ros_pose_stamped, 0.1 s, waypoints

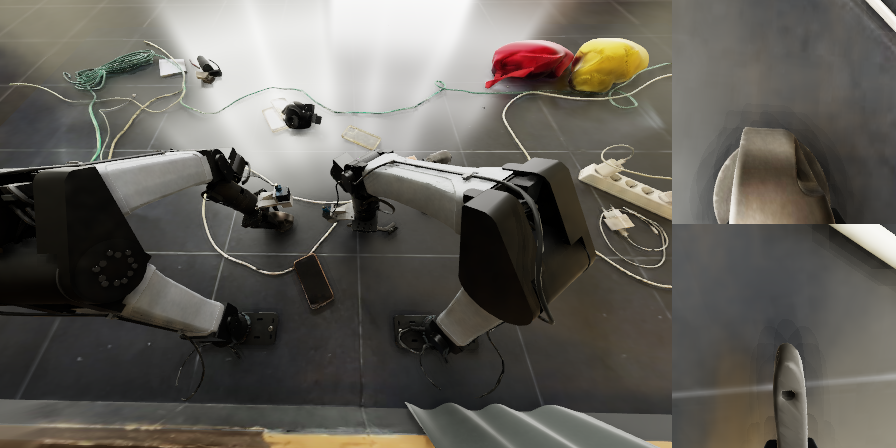R 279 -88 27, -3 -15 -99, 99 -12 -1, 12. L 286 178 38, -10 -50 -86, -98 -8 16, 37. Camera 62 -6 553, 39 2 -92, 1 -100 -1
right_pose: {position: {x: 0.2794, y: -0.0876, z: 0.0265}, orientation: {x: 0.744, y: 0.663, z: -0.064, w: 0.047}}
right_gripper: {position: 0.0124}
left_pose: {position: {x: 0.2860, y: 0.1784, z: 0.0381}, orientation: {x: 0.723, y: -0.637, z: 0.133, w: 0.230}}
left_gripper: {position: 0.0368}

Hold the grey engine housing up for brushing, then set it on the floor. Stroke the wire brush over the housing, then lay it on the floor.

right_pose: {position: {x: 0.2823, y: -0.0838, z: 0.0884}, orientation: {x: 0.852, y: 0.519, z: -0.064, w: 0.036}}
right_gripper: {position: 0.0000}
left_pose: {position: {x: 0.2810, y: 0.1690, z: 0.0928}, orientation: {x: 0.728, y: -0.633, z: 0.149, w: 0.217}}
left_gripper: {position: 0.0000}
